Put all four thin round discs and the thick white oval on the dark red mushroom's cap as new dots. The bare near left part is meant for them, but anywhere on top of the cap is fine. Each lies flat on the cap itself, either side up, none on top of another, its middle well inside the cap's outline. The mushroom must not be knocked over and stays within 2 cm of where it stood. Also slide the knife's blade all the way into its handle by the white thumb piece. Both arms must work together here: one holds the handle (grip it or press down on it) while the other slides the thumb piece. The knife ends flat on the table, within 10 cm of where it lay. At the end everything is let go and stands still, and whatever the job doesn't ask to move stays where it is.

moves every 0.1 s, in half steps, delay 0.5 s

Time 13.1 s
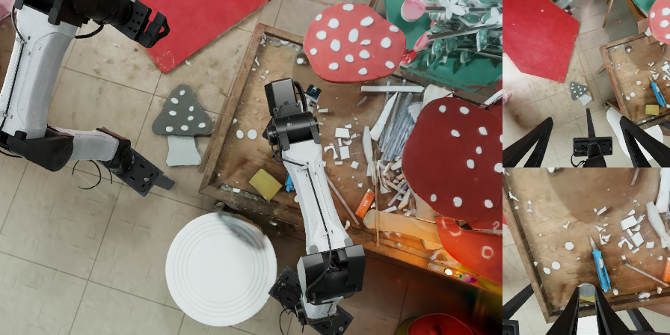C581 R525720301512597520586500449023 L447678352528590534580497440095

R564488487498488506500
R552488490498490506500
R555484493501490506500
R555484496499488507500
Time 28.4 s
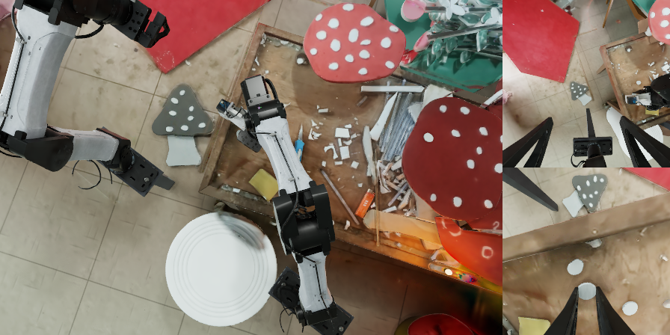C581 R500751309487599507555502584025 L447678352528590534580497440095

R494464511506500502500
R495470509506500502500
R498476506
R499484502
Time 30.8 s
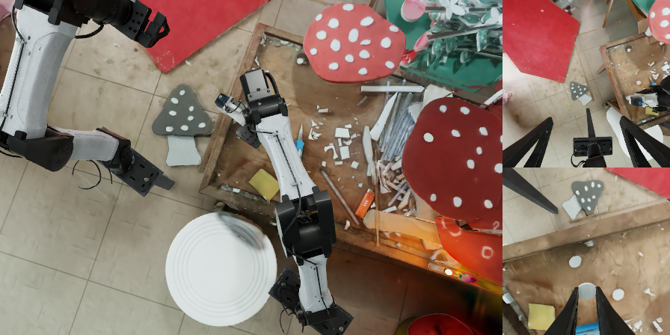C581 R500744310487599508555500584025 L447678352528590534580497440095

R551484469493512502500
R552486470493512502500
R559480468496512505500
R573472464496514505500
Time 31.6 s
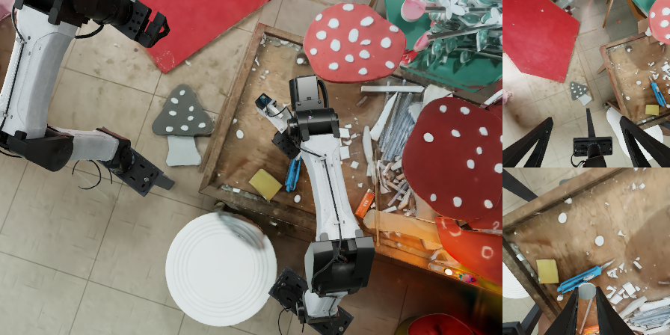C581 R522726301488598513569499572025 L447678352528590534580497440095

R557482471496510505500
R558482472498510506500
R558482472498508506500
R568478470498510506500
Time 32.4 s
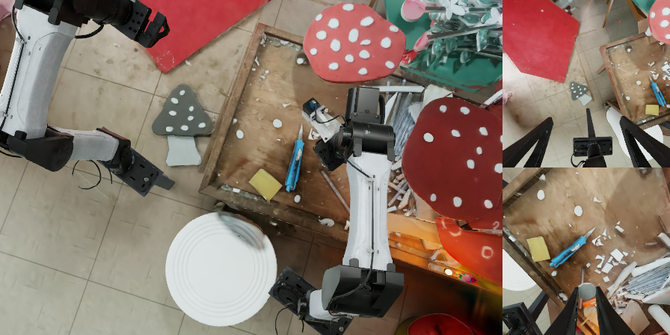C581 R545717292488598515580501560025 L447678352528590534580497440095

R559474484503508505500
R558480482502508507500
R559484484501508508500
R571484483501510508500
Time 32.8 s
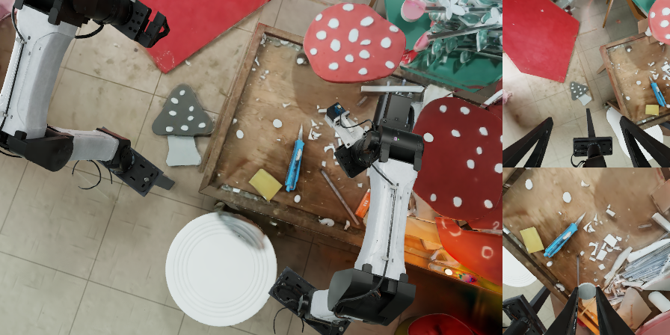C581 R554715289488598514584502554025 L447678352528590534580497440095

R560494487499508507500
R560508487495508509500
R561516485493508512500
R575514486494512513500
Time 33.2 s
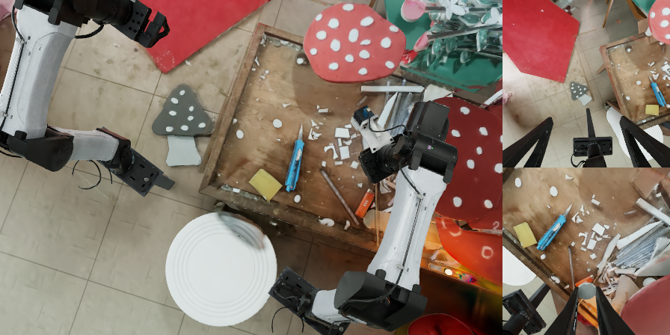C581 R566711286488598517588503548025 L447678352528590534580497440095

R561514488496510512500
R561518488496510512500
R560524489496510515500
R574528491497512516500
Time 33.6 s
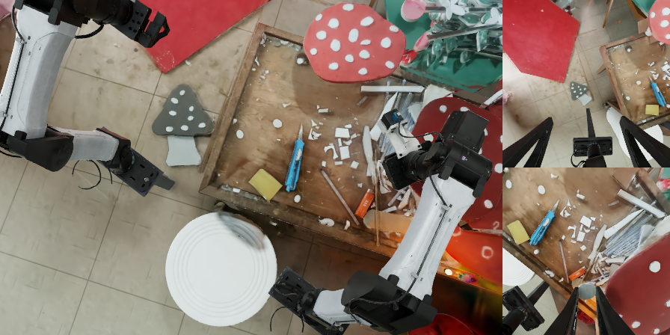C581 R577707283488597520591503542025 L447678352528590534580497440095

R559528491497510513500
R549542491496506512500
R538552495497502510500
R524552502498500509500
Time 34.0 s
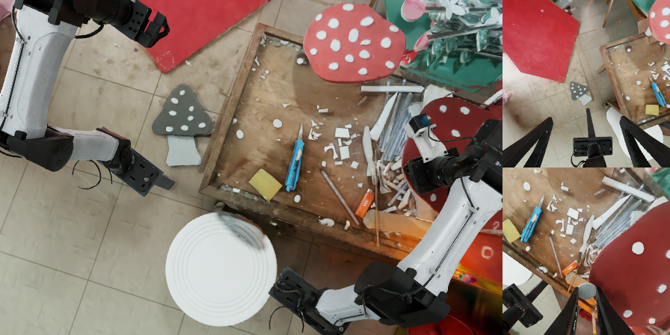C581 R588707280488597520594505534025 L447678352528590534580497440095

R519550505501500508500
R512544504499500507500
R505540507499498507500
R503534505499498507514
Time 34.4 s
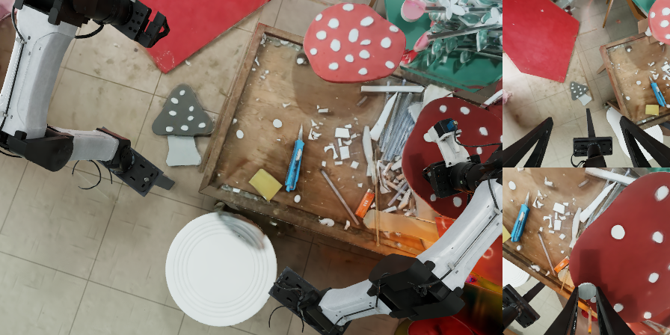C581 R599710278486597520596508528025 L447678352528590534580497440095

R502532504499498507509
R502530504499500507505
R502528504499500507500
R487510507499500507500
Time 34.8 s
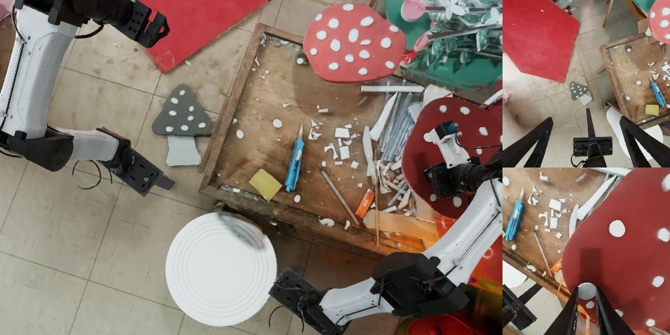C581 R601713277485597520596509528025 L447678352528590534580497440095

R471488510
R445480514499500502500
R422474520
R406470521498500496500
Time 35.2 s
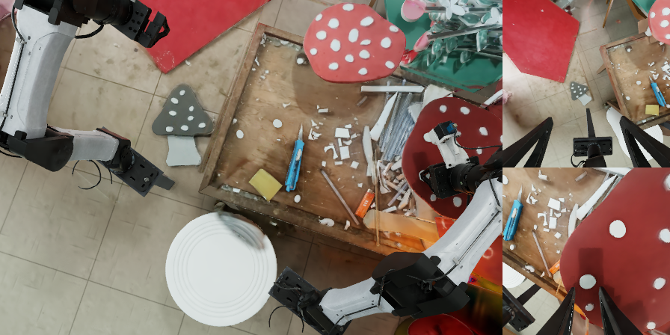C581 R601714278485597520596509528034 L447678352528590534580497440095

R406466524502502491500
R416470522503506490500
R421478521502508488500
R452486515502510488500
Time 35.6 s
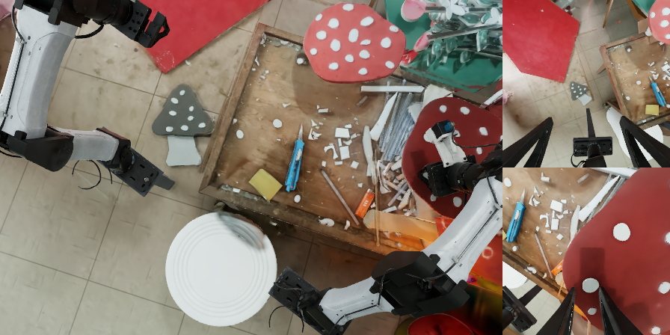C581 R598715279483597519595511528034 L447678352528590534580497440095

R451492517502510488500
R447494519502510488500
R431494522503508487500
R447488519504506488500
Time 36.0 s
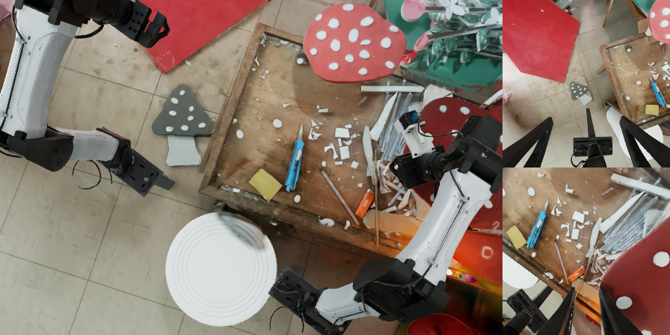C581 R581712282482597517594512531034 L447678352528590534580497440095

R448490520504508488500
R450494521504510488500
R437500524504510488500
R448496520505506491500
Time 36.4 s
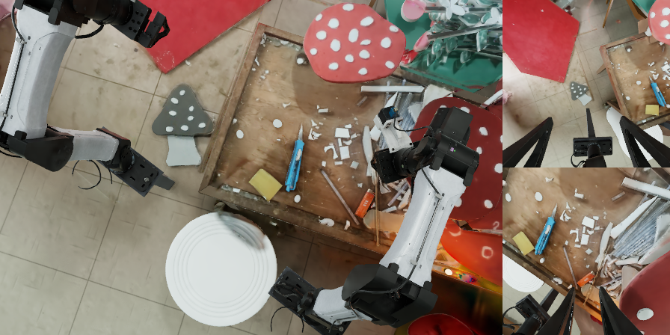C581 R569714285485598516595510530034 L447678352528590534580497440095

R450496521506508489500
R450498524506510489500
R436502525506508489500
R448498523508506491500
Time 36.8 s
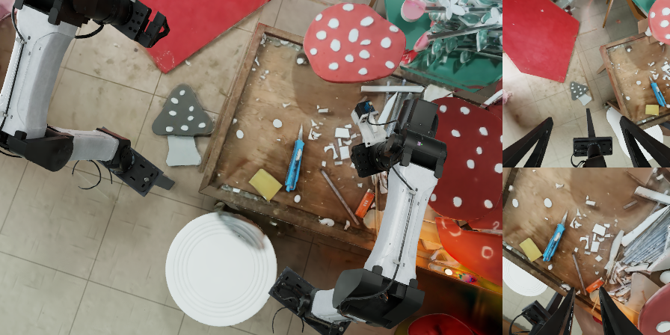C581 R560714288487598515595508530034 L447678352528590534580497440095

R450502524506508492500
R450508527505510491500
R438514529505510491500
R449514525503506493500
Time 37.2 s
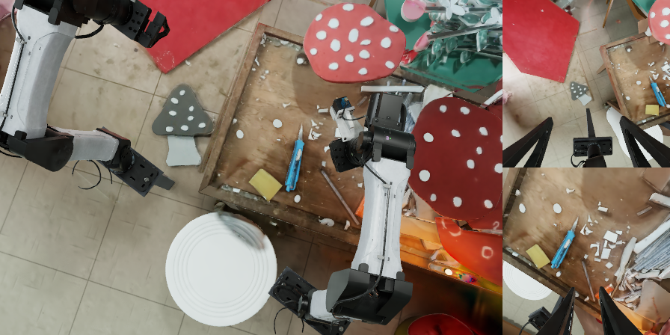C581 R549717290489598514595506530034 L447678352528590534580497440095

R449524528502508491500
R451530529502510491500
R438534535502510491500
R449524531503506493500
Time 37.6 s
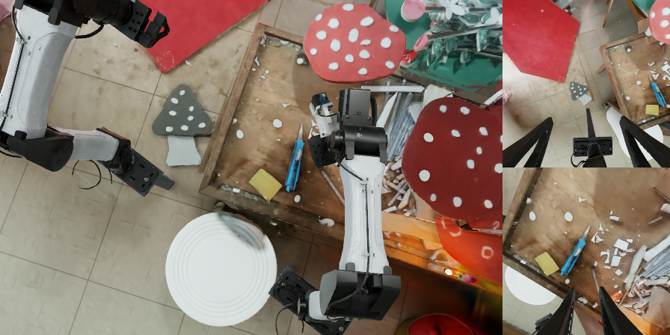C581 R539717293491598516595504530034 L447678352528590534580497440095

R450524534505508494500
R449520541508508493500
R437524547508508493500
R447516540508506493500
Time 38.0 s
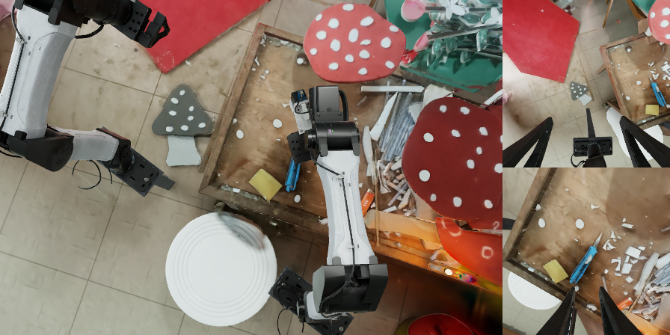C581 R529721296492599515595503530034 L447678352528590534580497440095

R447520540507506495500
R446522541508508493500
R435528548508508493500
R447522537508506493500
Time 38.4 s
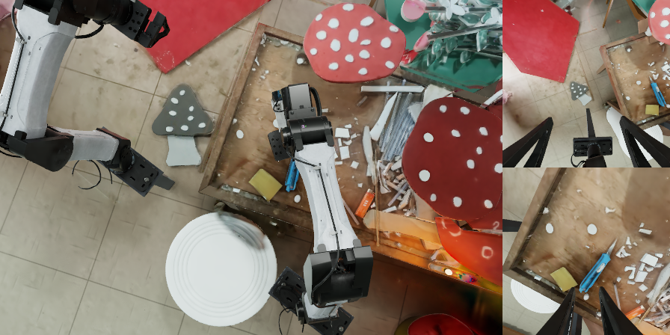C581 R519726298494599513595502530034 L447678352528590534580497440095

R448528535507506495500
R455528536508508496500
R450532542509508495500
R450532537508506496500
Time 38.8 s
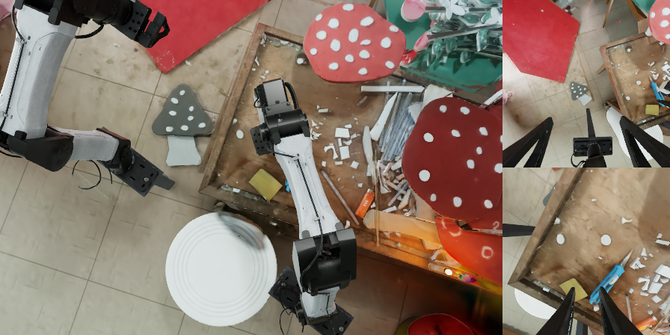C581 R509731301494599513596502530034 L447678352528590534580497440095

R459528531508504496500
R471522530508506496500
R482518529509506495500
R483518527509504495500
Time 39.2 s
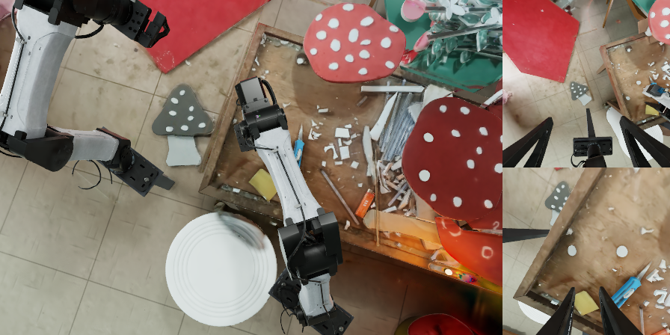C581 R501736304494599512596502529034 L447678352528590534580497440095

R484516523509504495500
R484514523508504496500
R486514524508504496500
R486516524508502496500
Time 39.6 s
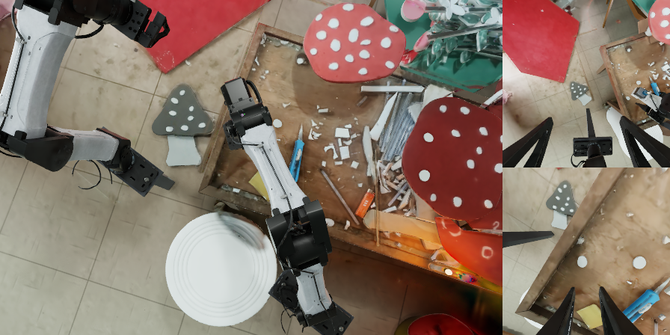C581 R495742306495599511596502529034 L447678352528590534580497440095

R487512523508502496500
R488506521508502496500
R489502520508502496500
R492500519508502496500
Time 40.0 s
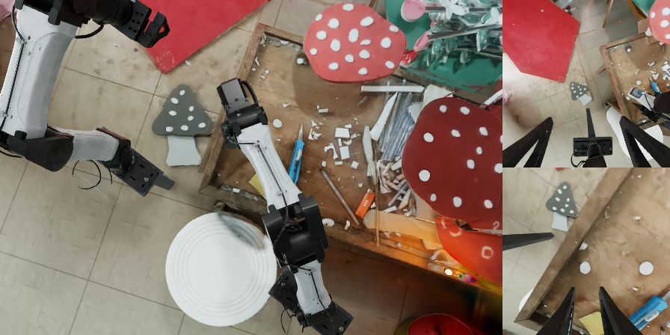C581 R493744307495599512596502528034 L447678352528590534580497440095

R493500518508502496500
R493500518508502496500
R496500515507502495500
R497500510505502497500
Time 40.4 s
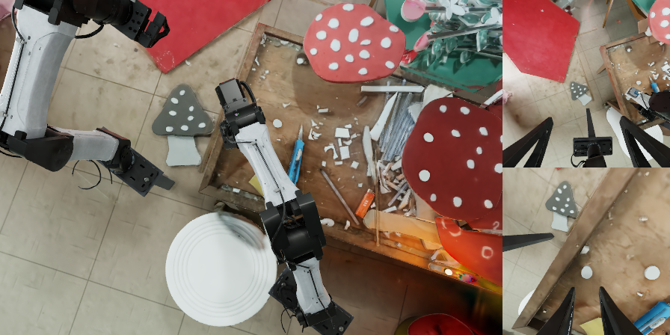C581 R492746307495599512596502528034 L447678352528590534580497440095

R501500506
hold
hold
hold
